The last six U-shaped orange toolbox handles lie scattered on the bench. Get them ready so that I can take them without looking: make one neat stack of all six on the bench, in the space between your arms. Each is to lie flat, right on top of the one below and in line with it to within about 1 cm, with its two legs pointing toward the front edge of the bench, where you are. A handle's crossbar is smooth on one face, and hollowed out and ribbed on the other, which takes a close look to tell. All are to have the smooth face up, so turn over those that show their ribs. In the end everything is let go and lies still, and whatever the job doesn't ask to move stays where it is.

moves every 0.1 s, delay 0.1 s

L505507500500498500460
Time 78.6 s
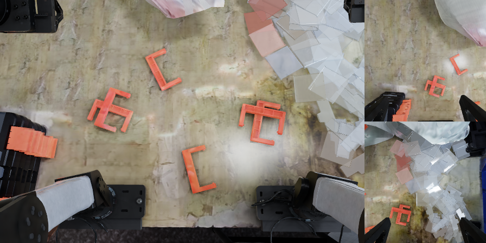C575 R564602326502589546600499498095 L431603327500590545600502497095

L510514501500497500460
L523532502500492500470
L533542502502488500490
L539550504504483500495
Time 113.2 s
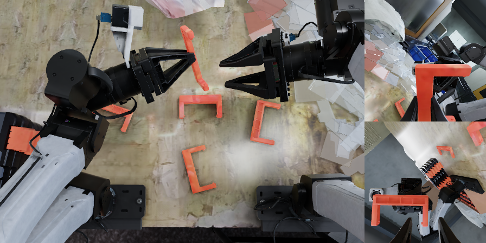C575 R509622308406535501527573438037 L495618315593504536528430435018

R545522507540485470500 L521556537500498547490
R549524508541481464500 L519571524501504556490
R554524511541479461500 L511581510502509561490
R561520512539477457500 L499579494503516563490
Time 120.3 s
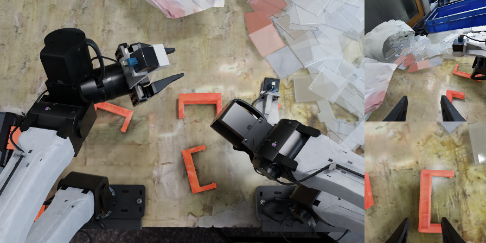C575 R529670296511589543598497479045 L488628315588526539530533410045

R503499505505502499500 L508469491521508493500
R503500504504501498500 L505476498514504496500
R503500504504501498500 L503483499511502498500
R503500503504501498500 L502487499508502498500
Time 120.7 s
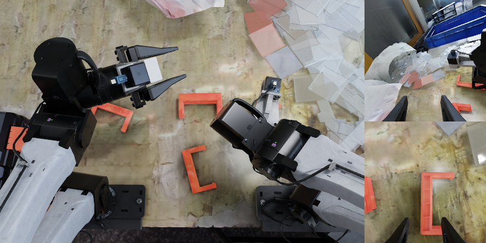C575 R529670297511589545597499477045 L489621313593513535526544414045

R502500502503500498500 L502489499507501499500
L502490499507501499500
L501490499507501499500
L501491499506500499500
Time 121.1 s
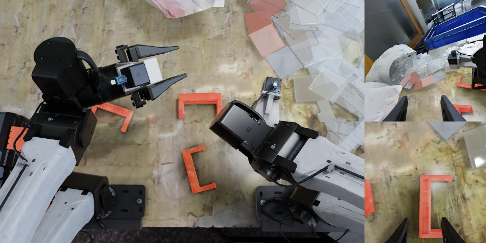C575 R530670297513587548597498477045 L490620313593512534525546415045

L500493499504500499500
L500496499
hold
hold
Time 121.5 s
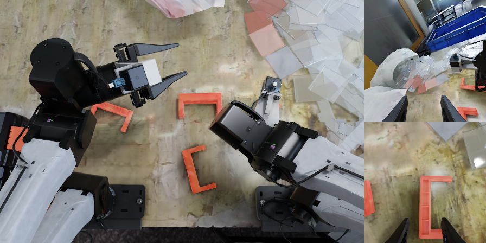C575 R530670297513587548597498477045 L490618313594509534526550417045

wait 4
R500503499
R500505498499501500500
R499508498
R498509499
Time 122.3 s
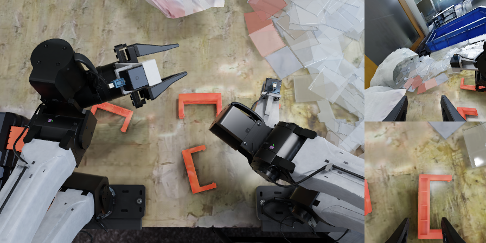C575 R530671297514587547597497477045 L490618312594509534526550417045

R498509500
R497508501
R496505502
R496505502
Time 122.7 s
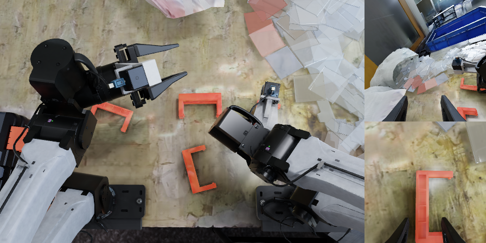C575 R530674296515587546597496477045 L490618312594509534526550417045

R497506502
R498504502
R498502502
R497499502
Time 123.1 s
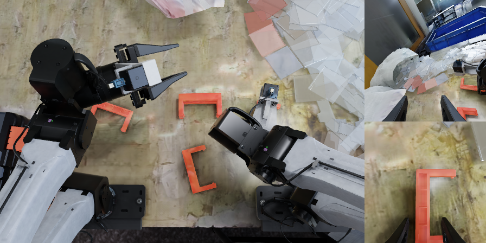C575 R530676296515587547597496477045 L490618312594509534526550417045

R498499502
hold
hold
hold
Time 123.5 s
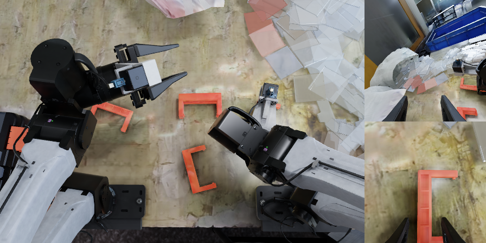C575 R530676297514587547597497477045 L490618312594509534526549417045

hold
R499500500500500501460
R499500500500500501460
R499500500500500501475
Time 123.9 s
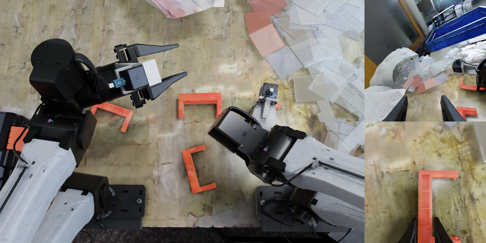C575 R529676297514587547597497477022 L490618312594509534526549417045

R500500500500500500483
R500500499500500500483
R499500499500500500483
R500496500
R500493500
R499482499498501501490
R497473499497501502490
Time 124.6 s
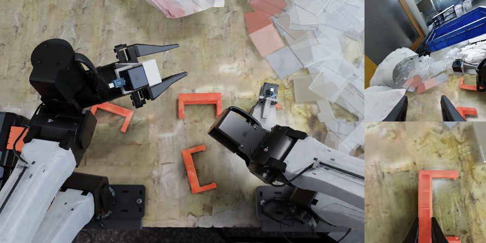C575 R530675297514587547597498476018 L490618312594509534526549417045

R487467496487505510490
R481468490477508516490
R472471484466511524490
R464475478459511531490
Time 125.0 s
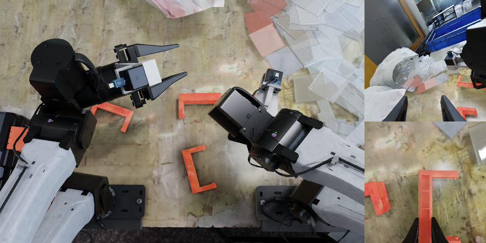C575 R525665298506592539595507470018 L490618312593509534526549417045

R457470480456512538490
R451461483457512544490
R449446493461512549490
R449435500464512552490
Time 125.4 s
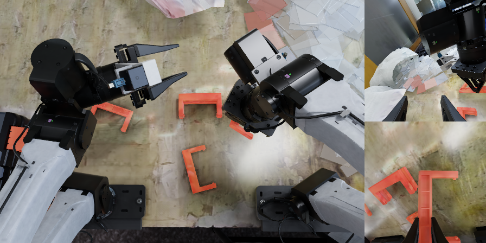C575 R515655299475597506582525448018 L490618312593509534526549417045

R456425509469512553490
R462419514473512553490
R471417518478511551490
R476417519481510549490
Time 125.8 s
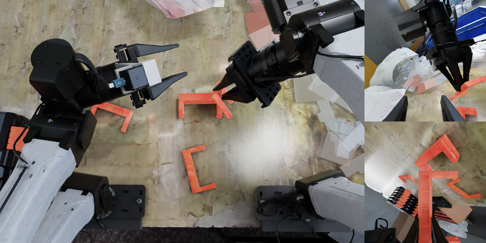C575 R505636307433574493554543428018 L490618312593509534526549417045

R480430514485507540490
R482443508489504532490
R484461501492502522490
R487473500495501515490
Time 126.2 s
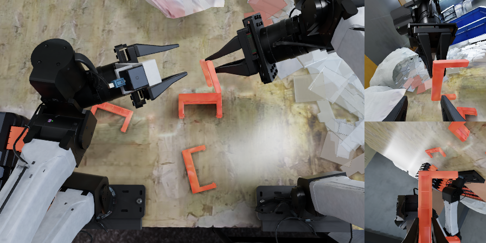C575 R501620312412547493532547418018 L490618312593509534526549417045

R491480499498500510490
R494484498499499508490
R495486497500498507490
R495487496500498506490
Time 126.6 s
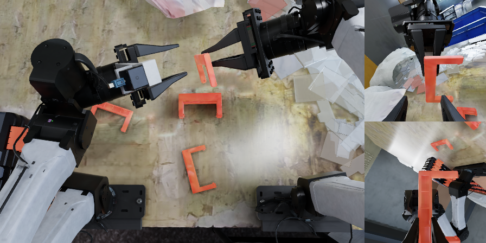C575 R499617313409542494527546416018 L490618312593509534526549417045

R496488497500498506490
R496489497501498505490
R497491498501499504490
R498493499
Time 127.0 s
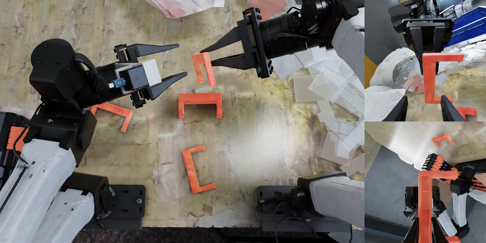C575 R499615312408538493526547415018 L490618312593509534526549417045

R499496499
hold
hold
hold
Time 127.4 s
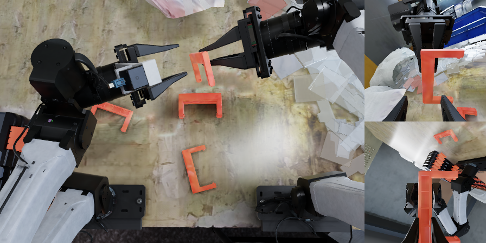C575 R498614312407536493525548416018 L490618312593509534526549417045

hold
L502501500
L505503500500502499500
L509504501
L512504503500502498500
L511502504
L509499505501501498500
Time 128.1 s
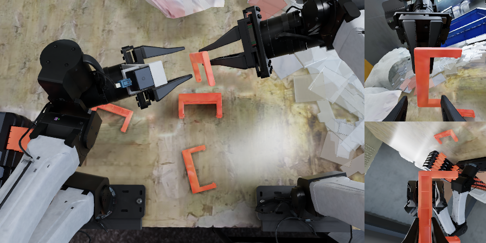C575 R498614312407536493525548416018 L493621312594509532524547415045

L508497505
L508497505
L509496505
L507496506
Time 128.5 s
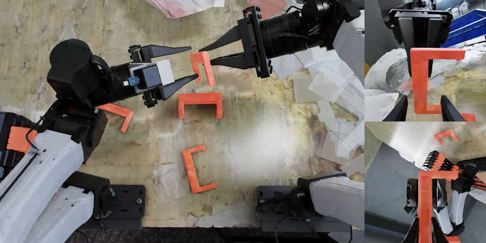C575 R498614312407536493525548416018 L495622313595509531523547415045

L505495505
L503494505
L502493503
L502494503
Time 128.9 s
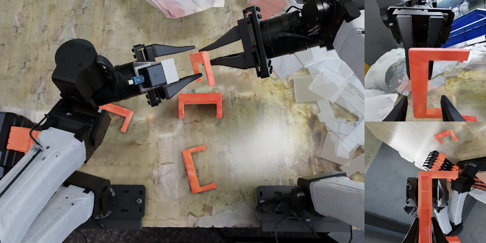C575 R498614312407536493525548416018 L496622313595509531524547415045

L501494503
L501494503
L501495502
L501495502
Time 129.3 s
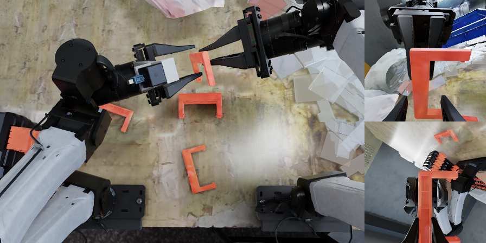C575 R498614312407536493525548416018 L496622314595509531524547415045

L501495501
L501496501
L501497500
hold
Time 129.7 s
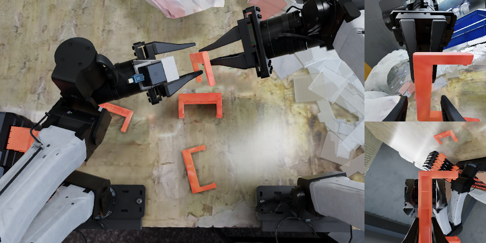C575 R498614312407536493525548416018 L497621314595508531524548416045

hold
hold
hold
L500500500500499500460
L499500500500499500460
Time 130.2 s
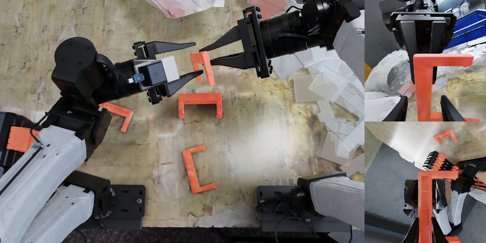C575 R498614312407536493525548416018 L497620314595508531524548416035

L499500500500500500475
L500501499500500500483
L500500500500500500483
L499501500500500500483
R500500500500499500529
R500500500500499500529
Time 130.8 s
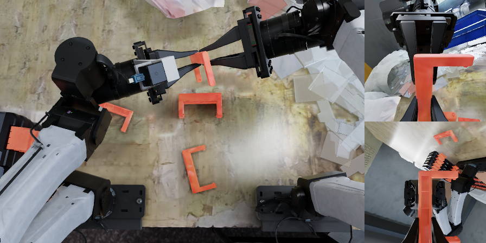C575 R498614312407536493525548416020 L497620314595507532524548416018

R500499500500499500524
hold
hold
hold
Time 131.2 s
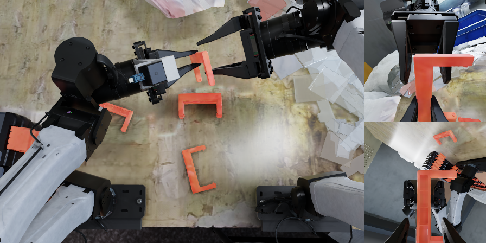C575 R498614312407537493526548416045 L497620314595507532524548416018

hold
R503501502 L499500498
R506502503 L497500497
R515502506502500500500 L493501498498500501490
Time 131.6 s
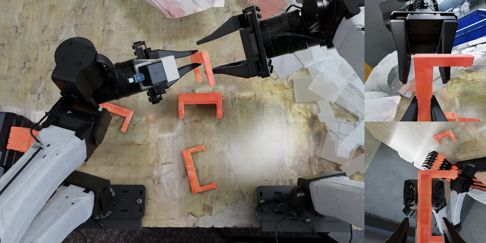C575 R498614312407537492527548417045 L497620314595507532524548416018

R523503509504500499500 L489502498496499502490
R536509511514498494500 L494513511486495508490
R542515510524495489500 L502523523477492513490
R547522506536490481500 L512541530468488525490
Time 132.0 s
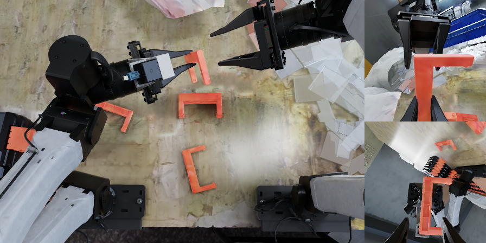C575 R505615317408540495527554421045 L495620315594511533525544414018

R549526505544486475500 L517562529462486535490
R551527505547481470500 L512577514462487546490
R554525505549478466500 L501584501464488554490
R559522504547475462500 L487581485470493560490
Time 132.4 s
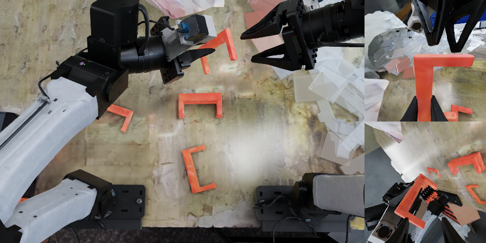C575 R520622320419558505548572450045 L504632325582548531523523405018

R563520504545474459500 L476574475475498563490
R568518504541471456500 L465565468480504564490
R571516504538469454500 L457557465484508564490
R575513500531468451500 L456545469488509554490
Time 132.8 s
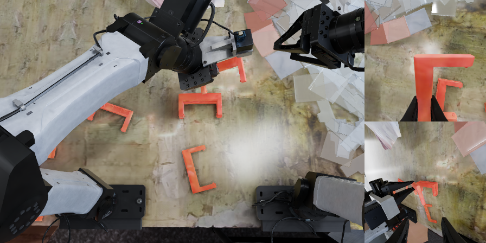C575 R537627320442580518580560495046 L505651321542589516513512402018

R577510498527467450500 L459534474491509544490
R566506496519471456500 L465521483494506530490
R555504495513476462500 L475512490497504519490
R535504496507484475500 L484506494498503511490
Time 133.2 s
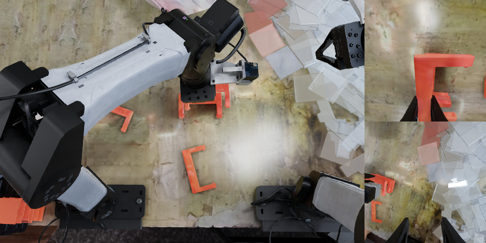C575 R556629319473592528593518531046 L498661315507599508502508400018

R522503497503491484500 L488504494498502508490
R513503497501497491500 L491504494497502506490
R509503498501500495500 L491504493496502506490
R507502498501501497500 L492504493496502506490
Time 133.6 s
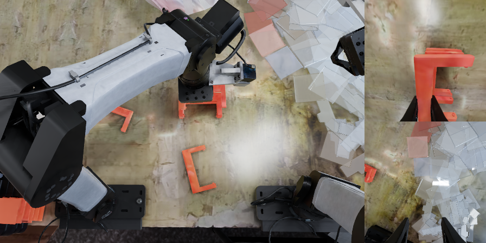C575 R562630319483594529590503543046 L496661315504599509502509400018

R506502499501502498500 L492504493496502506490
R505502498 L493503494497502505490
R503502499 L496501496498501503490
R502501499 L498500498
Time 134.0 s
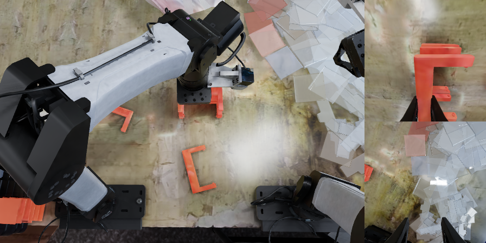C575 R563630318485595529590501543046 L495662314500600506500506400018

hold
hold
hold
hold
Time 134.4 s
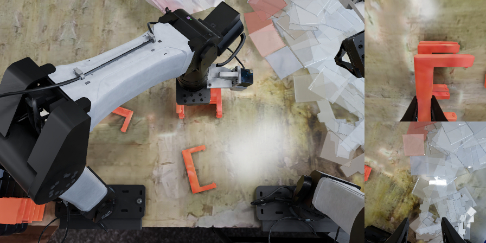C575 R564630318486594530591500542046 L494662313499600506500506400018

hold
L501502500
L502505501
L502508501
L502510501
L502511501
L501512500
L500513499
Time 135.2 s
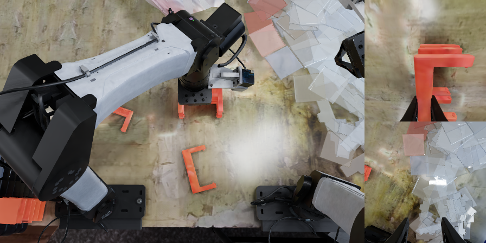C575 R564630318486594530591500542046 L495664314499600506499506400018

L499513499
L499510499
L499508499
L498506498
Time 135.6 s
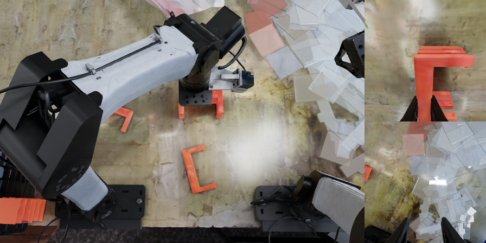C575 R564630318486594530591500542046 L495666314499600506499506400018

L498506498
L498506498
L498505498
L498504498
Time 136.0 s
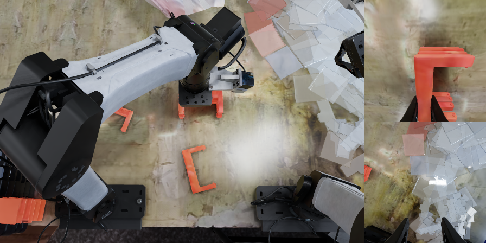C575 R564630318486594530591500542046 L495667314499600506499506400018

L499502499
hold
hold
hold
